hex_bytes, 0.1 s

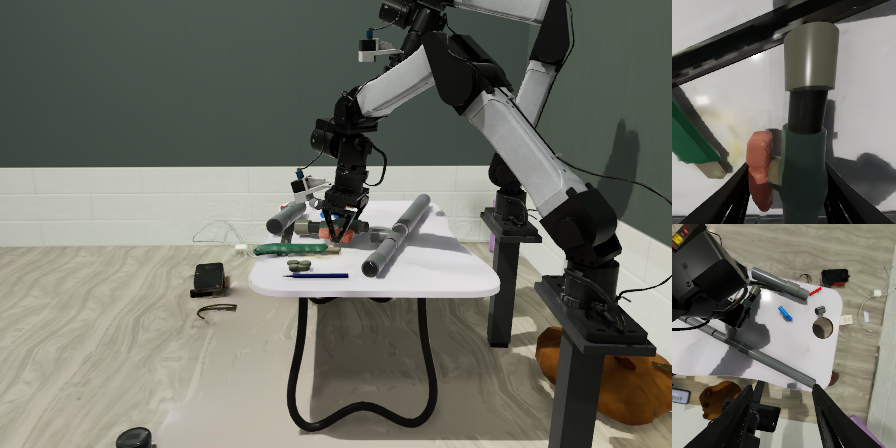R 122 41 1203, -40 91 -2, -18 -6 98, 63. L 12 297 1041, -14 99 6, 31 -2 95, 64. Camera 319, 0 26 97, 100 0 0

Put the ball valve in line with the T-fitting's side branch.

8008008008008008005617E97FB80E7F980F7FEC19
